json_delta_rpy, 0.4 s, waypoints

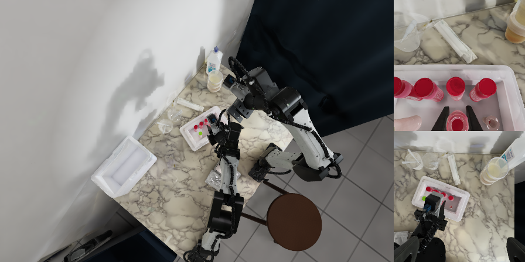R 273 -270 319, 50 0 -87, 3 -100 2, 94. L 315 -196 66, 75 -25 -61, -32 -95 -1, 18. Camera 214 39 1088, 13 -17 -98, -78 -62 0

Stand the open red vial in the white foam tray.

{"right": {"position": {"x": 0.0, "y": 0.0, "z": 0.1}}, "left": {"position": {"x": -0.9, "y": 4.0, "z": -8.5}, "rotation": {"roll": 0.1, "pitch": -0.1, "yaw": 0.1}, "grip": 0.15}}
